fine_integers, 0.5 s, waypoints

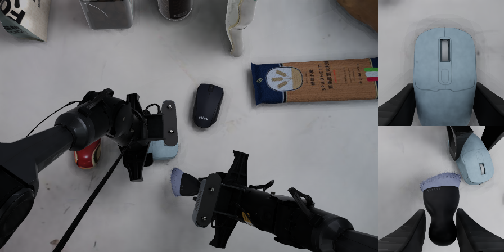R 190 -32 80, 33 58 -74, 94 -23 23, 28. L 287 82 24, 4 -20 -98, -100 -10 -2, 55. Camera 20 -10 987, 31 1 -95, 3 -100 0
19034,-3154,8011,-20677,-17705,-9795,2811,28688,8179,2370,22242,-20271,2560,5468

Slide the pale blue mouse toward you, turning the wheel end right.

19027,-3151,7996,-20660,-17735,-9804,0,28237,8191,1970,21532,-20797,2141,4416
